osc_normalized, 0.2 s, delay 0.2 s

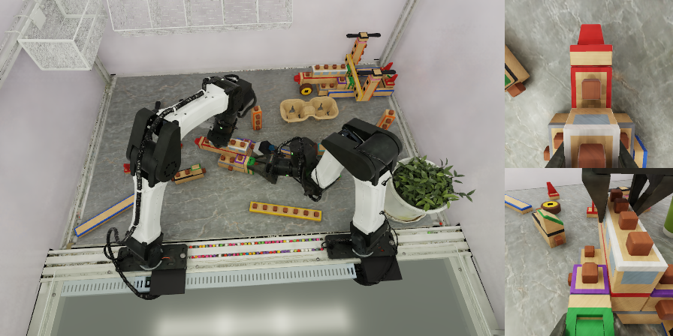R 275 -2 55, 34 90 -29, 94 -35 1, 31. L 349 103 84, 9 25 -96, 94 -35 0, 31. Camera -163 7 844, 47 -1 -88, -6 -100 -2

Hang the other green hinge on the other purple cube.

[0.002, -0.002, 0.003, 0.000, 0.000, 0.000, 0.00, 0.000, 0.000, 0.000, 0.000, 0.000, 0.000, 1.00]
